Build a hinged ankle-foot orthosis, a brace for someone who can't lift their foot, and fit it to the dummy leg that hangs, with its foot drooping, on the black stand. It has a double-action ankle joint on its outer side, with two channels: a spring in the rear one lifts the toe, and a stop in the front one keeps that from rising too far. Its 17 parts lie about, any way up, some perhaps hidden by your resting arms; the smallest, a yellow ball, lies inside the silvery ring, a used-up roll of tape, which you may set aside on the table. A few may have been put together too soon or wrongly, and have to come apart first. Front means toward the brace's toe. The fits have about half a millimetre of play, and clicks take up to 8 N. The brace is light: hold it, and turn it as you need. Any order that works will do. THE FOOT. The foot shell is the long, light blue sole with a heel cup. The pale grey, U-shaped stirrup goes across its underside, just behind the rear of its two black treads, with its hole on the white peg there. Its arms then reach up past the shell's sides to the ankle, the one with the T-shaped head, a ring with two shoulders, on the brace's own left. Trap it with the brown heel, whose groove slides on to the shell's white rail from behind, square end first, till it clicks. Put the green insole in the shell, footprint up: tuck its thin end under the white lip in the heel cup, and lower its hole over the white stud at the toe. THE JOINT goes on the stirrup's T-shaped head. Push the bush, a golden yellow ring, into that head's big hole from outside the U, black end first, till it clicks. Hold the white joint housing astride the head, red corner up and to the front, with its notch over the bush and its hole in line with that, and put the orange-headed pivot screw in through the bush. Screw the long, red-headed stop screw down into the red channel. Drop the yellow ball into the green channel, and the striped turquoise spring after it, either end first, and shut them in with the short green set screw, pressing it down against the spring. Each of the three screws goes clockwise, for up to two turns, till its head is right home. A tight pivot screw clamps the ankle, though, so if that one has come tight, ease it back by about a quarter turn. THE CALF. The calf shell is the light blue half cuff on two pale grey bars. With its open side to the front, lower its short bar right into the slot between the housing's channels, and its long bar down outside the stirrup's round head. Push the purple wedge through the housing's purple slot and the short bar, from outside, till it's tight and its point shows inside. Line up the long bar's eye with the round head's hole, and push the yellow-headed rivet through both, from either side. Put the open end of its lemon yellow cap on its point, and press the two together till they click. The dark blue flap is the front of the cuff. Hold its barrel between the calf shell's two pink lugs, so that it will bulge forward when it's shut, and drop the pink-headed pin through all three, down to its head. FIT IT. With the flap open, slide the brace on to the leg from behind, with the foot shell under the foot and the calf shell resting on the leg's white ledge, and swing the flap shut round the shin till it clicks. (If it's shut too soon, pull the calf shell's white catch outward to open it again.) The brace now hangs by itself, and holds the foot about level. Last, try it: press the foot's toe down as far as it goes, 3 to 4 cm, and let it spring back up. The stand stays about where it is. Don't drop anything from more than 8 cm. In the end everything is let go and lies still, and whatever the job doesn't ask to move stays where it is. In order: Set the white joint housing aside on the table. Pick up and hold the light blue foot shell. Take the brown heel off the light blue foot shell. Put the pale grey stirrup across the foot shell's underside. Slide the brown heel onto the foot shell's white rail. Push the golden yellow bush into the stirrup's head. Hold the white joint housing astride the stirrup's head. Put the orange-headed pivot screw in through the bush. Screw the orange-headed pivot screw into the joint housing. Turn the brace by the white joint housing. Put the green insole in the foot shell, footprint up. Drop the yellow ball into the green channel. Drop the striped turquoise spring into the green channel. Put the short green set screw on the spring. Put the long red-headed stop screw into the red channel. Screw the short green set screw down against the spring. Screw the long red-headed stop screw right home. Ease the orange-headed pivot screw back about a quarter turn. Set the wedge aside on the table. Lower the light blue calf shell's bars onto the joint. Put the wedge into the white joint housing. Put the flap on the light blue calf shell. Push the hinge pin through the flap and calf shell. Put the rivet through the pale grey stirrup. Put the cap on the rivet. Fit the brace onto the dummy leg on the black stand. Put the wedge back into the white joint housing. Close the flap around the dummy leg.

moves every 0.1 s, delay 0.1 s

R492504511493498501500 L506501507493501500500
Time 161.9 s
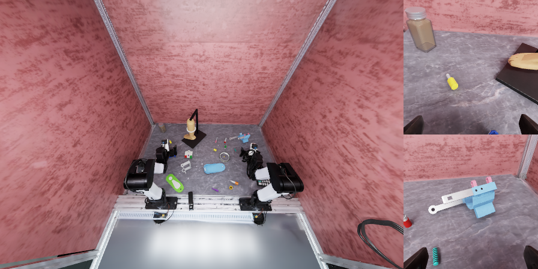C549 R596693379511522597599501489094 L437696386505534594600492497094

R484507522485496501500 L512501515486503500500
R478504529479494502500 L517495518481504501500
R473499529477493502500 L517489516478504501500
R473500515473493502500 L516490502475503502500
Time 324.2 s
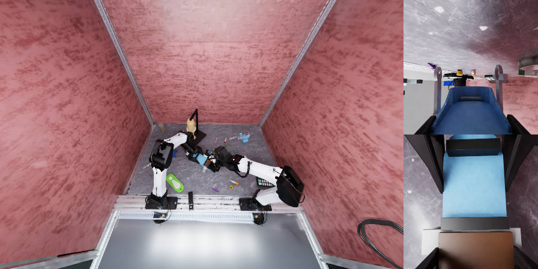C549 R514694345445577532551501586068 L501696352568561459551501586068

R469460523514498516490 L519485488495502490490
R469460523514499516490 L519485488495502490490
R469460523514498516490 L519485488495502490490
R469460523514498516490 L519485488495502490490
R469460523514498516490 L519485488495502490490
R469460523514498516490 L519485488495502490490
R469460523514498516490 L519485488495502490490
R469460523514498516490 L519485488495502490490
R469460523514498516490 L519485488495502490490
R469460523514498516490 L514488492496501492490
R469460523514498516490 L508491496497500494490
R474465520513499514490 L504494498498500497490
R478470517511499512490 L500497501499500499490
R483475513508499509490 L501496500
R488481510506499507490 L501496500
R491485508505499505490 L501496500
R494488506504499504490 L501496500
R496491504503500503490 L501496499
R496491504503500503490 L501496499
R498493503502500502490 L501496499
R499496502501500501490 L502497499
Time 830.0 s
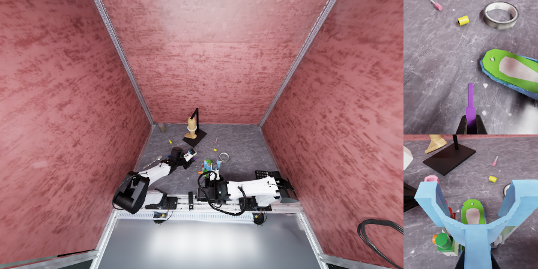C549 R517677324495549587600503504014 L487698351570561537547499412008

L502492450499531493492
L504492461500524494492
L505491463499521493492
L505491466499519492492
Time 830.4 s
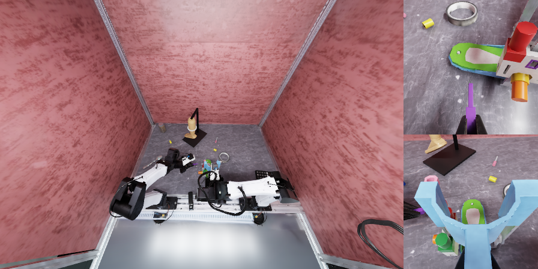C549 R517677324495549587600503504014 L487696341578559520526498404008

L503490468499517492492
L503490472499515492492
L507492477499512493492
L510493482499510494492
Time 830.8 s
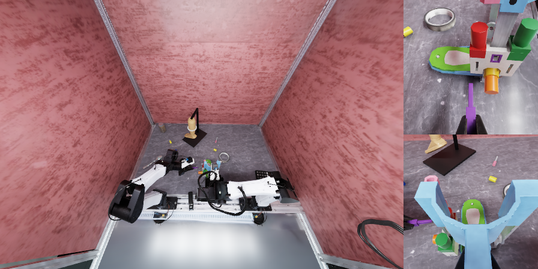C549 R517677324495549587600503504014 L487695335583556510514497401008

L512493486499508495492
L513494487499507495492
L513494489499506495492
L513493490499505495492
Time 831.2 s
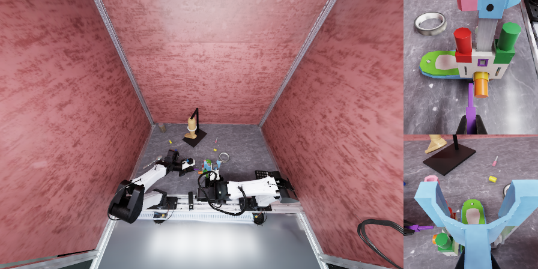C549 R517677324495549587600503504014 L489694333583555507510497401008

L511494492498504495492
L508495493498504496492
L505496494498503496492
L504496494498503496492
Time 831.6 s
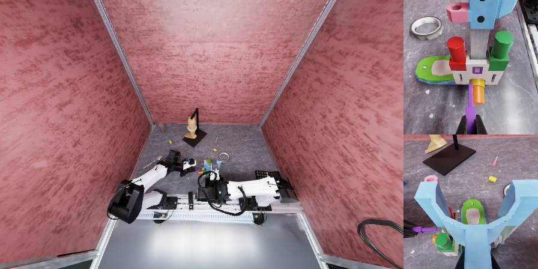C549 R517677324495549587600503504014 L491694332584554506508497400008

L504496494498503496492
L504496494498503496492
L504497495499502497492
L503498496499502498492
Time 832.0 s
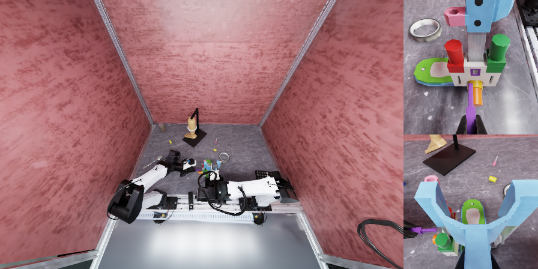C549 R517677324495549587600503504014 L491693331585552504507496400008

L502500497
L500501498
hold
L499502499
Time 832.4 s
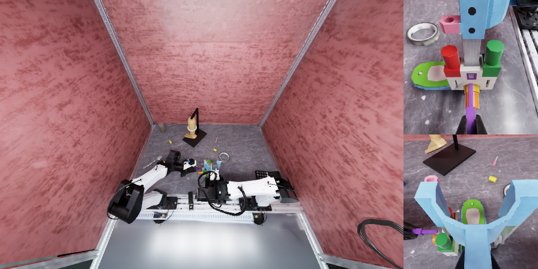C549 R517677324495549587600503504014 L492692331586551503506496400008

L499502500
L499502500
L499502500
L499502500
L499502500
L499502500
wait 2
L502501499500500502492
L504502499500499503492
L506502500500499504492
L505502503500498506493
L503501505501497505492
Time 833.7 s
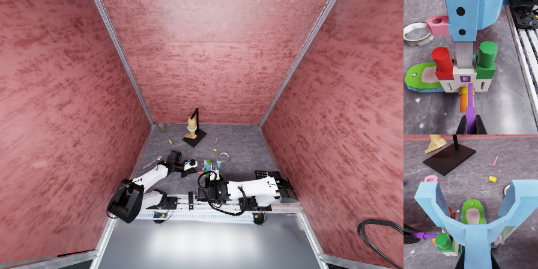C549 R517677324495549587600503504014 L494693329585552500503495400008

L501500507501496504492
L500499508501496503492
L500498508502497502492
L500497508502497502492
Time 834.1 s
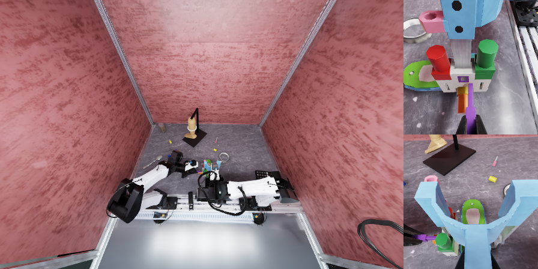C549 R517677324495549587600503504014 L494694329584554500504494400008

L500497507502497502492
L500497507502498501492
L500497505
L500498503
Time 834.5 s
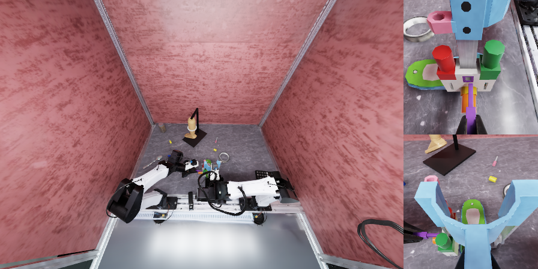C549 R517677324495549587600503504014 L494694330583555502506495400008

L500499502
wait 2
L503499501
L505499501
L508499501
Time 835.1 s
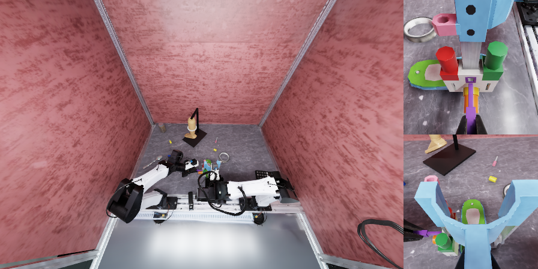C549 R517677324495549587600503504014 L494693330583555503506496400008

L509499501
L507500502
L508500501
L508500501
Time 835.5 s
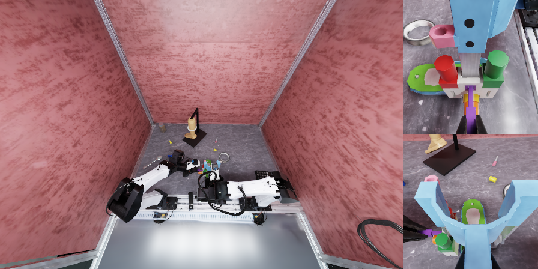C549 R517677324495549587600503504014 L496693331583555503506496400008

L508500501
L500500500
L500500500
hold
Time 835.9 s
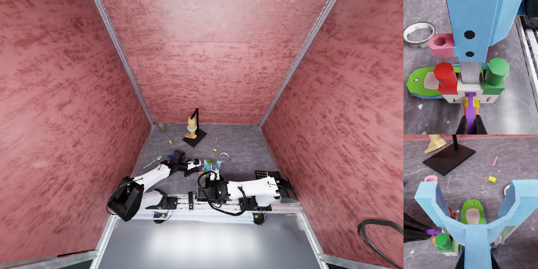C549 R517677324495549587600503504014 L498693331583555503506496400008

hold
R498499499 L501502499
R497499499499500501490 L503502499
R494499498499500504490 L504502500500501499492
R491498498499500506490 L506502500
R491498498499500505490 L505502500
R489497498499499507490 L505502500500500498492
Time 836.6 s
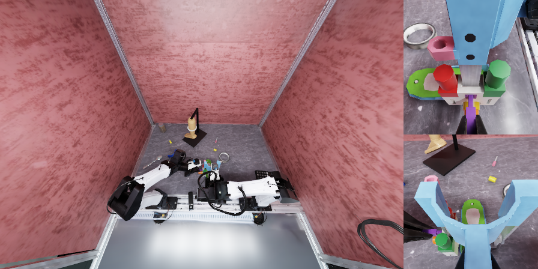C549 R517677324495549587600503504014 L499693331584554503506496400008

R486497498499499509490 L504501500
R484496497499499510490 L505502500501500497492
R484496497499500511490 L506501500
R484496498499500510490 L507501500
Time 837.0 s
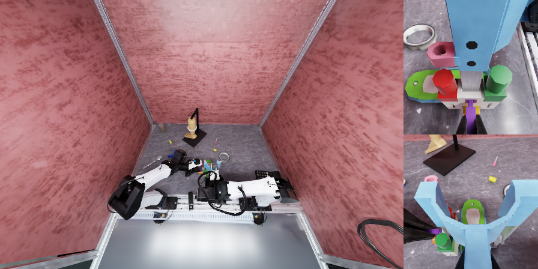C549 R517677324495549587600503504014 L500693331584554503506496400008

R484496498499500510490 L505501500
R484496497499500510490 L504501500
R484496497499500510490 L504501500
R484496497499500510490 L504501500
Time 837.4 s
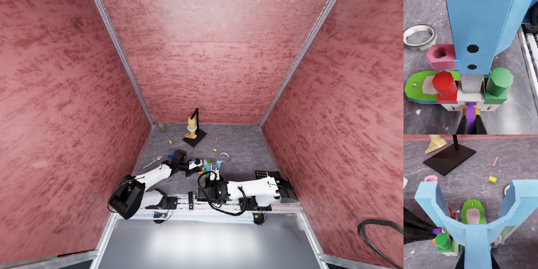C549 R517677324495549587600503504014 L500693331584554503507495400008

R485496498499500510490 L504501500
R485496498499499510490 L504501500502501498492
R485496498499499510490 L504501500
R485496498499500510490 L504501500
R485496498499500510490 L503500500501501496492
R485496498499499510490 L502499500501500495492
R485496498499499510490 L503499500501500492492
R485496498499500510490 L504499500501500490492
R485496498499500510490 L505499499501501494492
R485496498499500510490 L505498498500502499492
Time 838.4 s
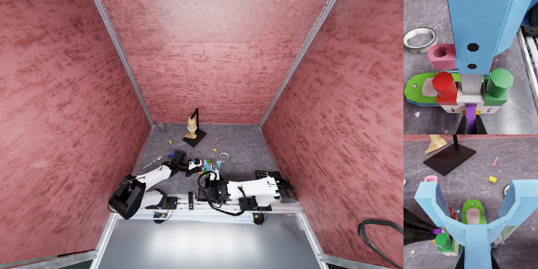C549 R517677324494549587600503504014 L501693331587550504507495400008

R485496498499500510490 L504498498500502502492
R485496498499500510490 L503499499500502505492
R485496498499500510490 L503499499501502504492
R485496498499500510490 L502499499501502502492
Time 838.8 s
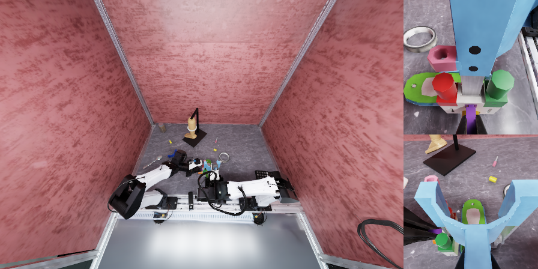C549 R517677324494549587600503504014 L501693331585553503508494400008

R485496498499500510490 L503499499
R485496498499500510490 L503499499
R485496498499500510490 L503499499
R485496498499500510490 L502499499
